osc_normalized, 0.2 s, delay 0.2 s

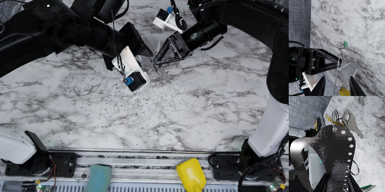R 264 -42 177, -29 80 -52, 56 -30 -78, 32. L 221 5 243, 20 -63 -75, -28 70 -66, 40. Camera -136 -7 707, 47 1 -88, 2 -100 -1

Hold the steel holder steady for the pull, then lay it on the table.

[0.002, 0.002, -0.005, 0.000, 0.000, 0.000, 1.00, -0.002, -0.004, -0.003, 0.003, -0.007, -0.007, 0.15]
